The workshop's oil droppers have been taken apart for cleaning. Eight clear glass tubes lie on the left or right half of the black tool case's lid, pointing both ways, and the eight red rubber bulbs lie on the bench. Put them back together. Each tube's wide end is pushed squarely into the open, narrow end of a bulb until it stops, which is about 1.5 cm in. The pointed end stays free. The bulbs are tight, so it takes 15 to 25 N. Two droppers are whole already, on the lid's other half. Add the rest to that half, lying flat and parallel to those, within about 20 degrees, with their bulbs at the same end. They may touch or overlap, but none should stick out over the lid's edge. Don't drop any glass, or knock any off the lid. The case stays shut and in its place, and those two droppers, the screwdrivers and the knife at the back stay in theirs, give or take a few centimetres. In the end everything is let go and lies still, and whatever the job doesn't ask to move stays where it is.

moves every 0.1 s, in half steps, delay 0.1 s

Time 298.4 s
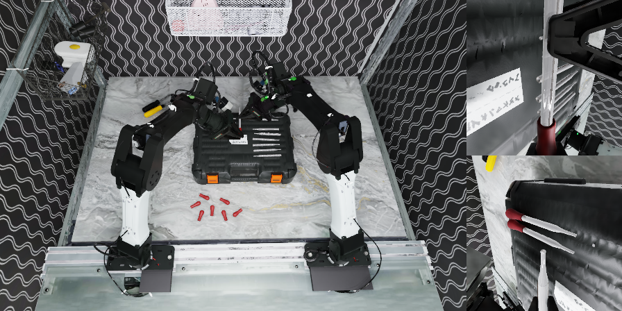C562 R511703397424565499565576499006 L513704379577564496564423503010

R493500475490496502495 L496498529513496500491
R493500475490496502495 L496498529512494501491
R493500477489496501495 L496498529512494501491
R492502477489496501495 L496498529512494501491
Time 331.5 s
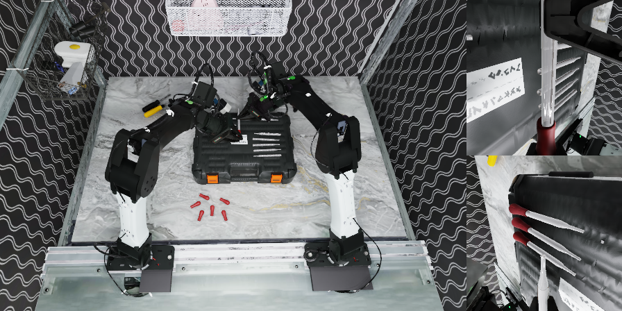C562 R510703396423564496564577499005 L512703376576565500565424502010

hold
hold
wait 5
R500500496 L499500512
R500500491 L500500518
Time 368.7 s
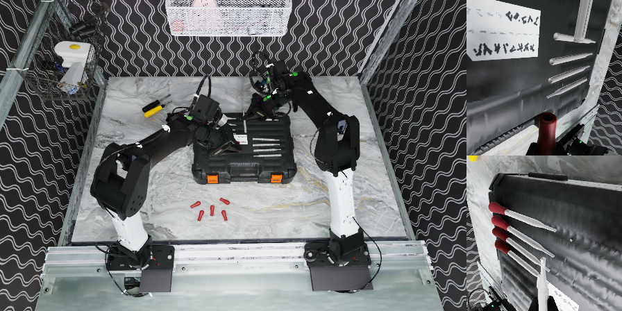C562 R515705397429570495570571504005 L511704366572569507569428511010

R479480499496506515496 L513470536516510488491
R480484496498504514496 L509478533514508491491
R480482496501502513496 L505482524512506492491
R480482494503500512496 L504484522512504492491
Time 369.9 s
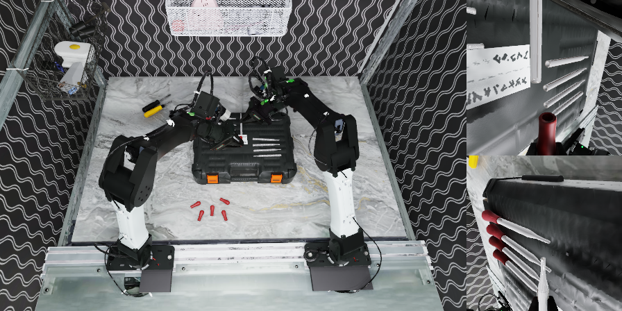C562 R512709397426567495567574497005 L513706372574566507566425506010

R497466499505498506496 L501482511508502494491
R501476502 L501480511508502494491
R501490502 L501480511508502494491
L502482508509502496491
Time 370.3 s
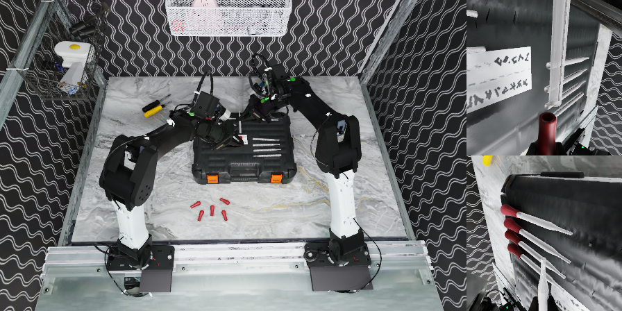C562 R511705396423564496564577499005 L513706373575566508566425506010

R504500503 L503484505507502497491
L502486504505502497491
L501488502
L500488500
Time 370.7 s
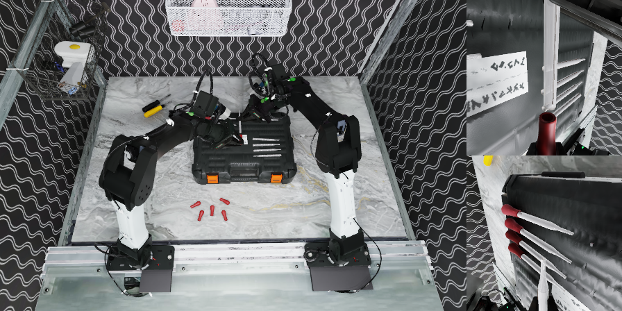C562 R511705396423564496564577499005 L513706374576565508565424504010

R503504501 L501488502
R502506499 L501490502
R502506499 L500490500
R501506502 L500492500
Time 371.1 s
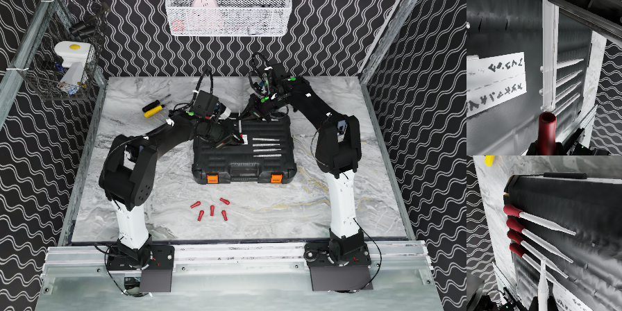C562 R511704397423564496564577499005 L513705374576565508565424503010

R500504500 L499494498
R500504500 L499496498
R500506500
R501506502
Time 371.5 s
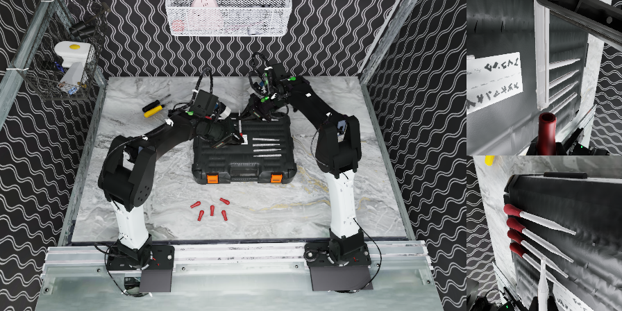C562 R511704396423564496564577500005 L513704374576564509564423502010

R501506502
R500506500
R500506500
R500506500
R501506502
R500506500
R500504500
R500504500 L497506504
R501504502 L496510506
R501504502 L498510510
R500504500 L498508510
R500504500 L501508511
R501504502 L502510510
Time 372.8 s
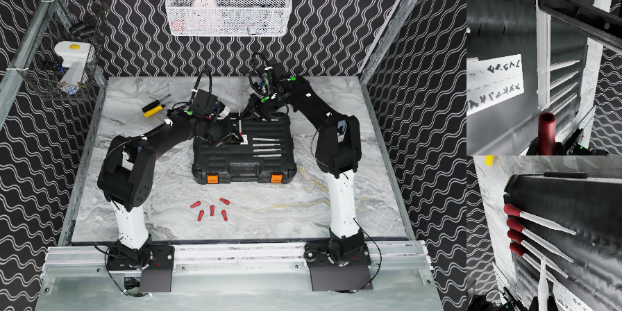C562 R511704396423564496564577500005 L513704374576564510564423502010

R501504502 L502512508
R500504500 L501516506
L500516504
L500516504
L502518504
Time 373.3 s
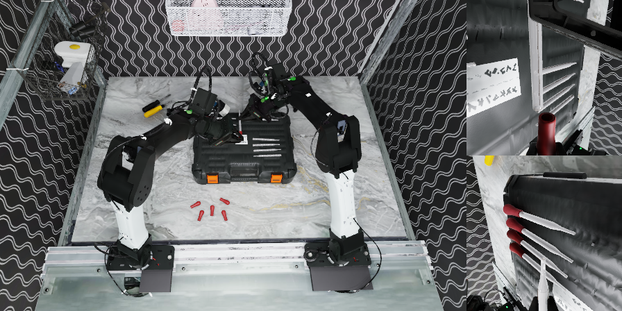C562 R511704397423564496564577499005 L513703375576564510564423502010

L501516502
L500514500
L499508498
hold
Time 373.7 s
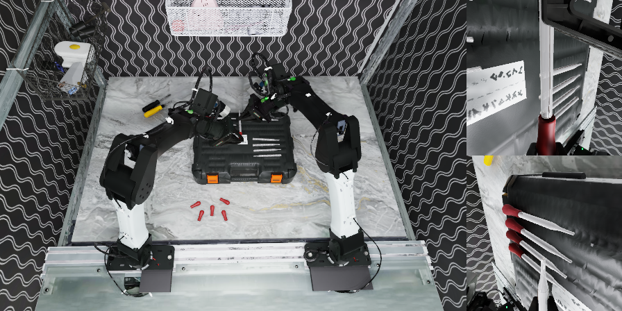C562 R511705397424564496564577499005 L513705376576564509564424503010

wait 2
L502500504
L501500506
L501500506
L498502505
L500502504
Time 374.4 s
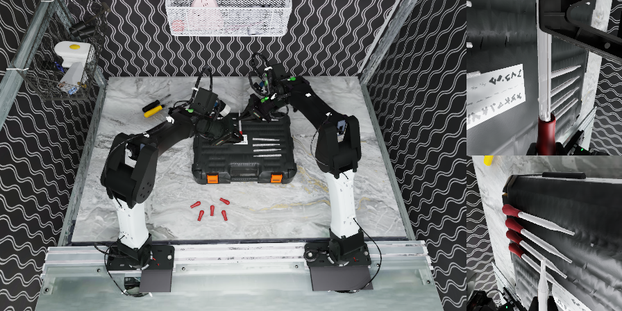C562 R511705397424564496564577499005 L513705377576564509564423502010

L500502504
L500502504
hold
hold
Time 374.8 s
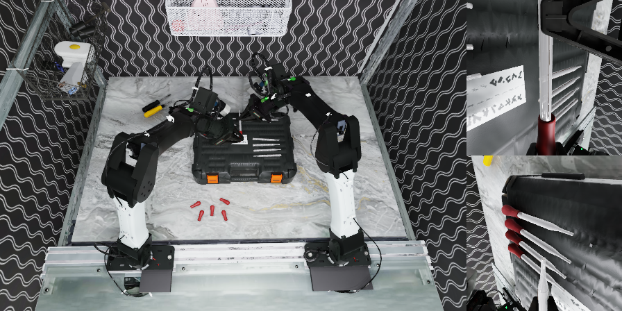C562 R511705397424565496565576499005 L513705377576564508564423503010

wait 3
R500500496 L499502512
R500500491 L500502518
R501500488 L500500518
R499498485496500500496 L499496521506500499491
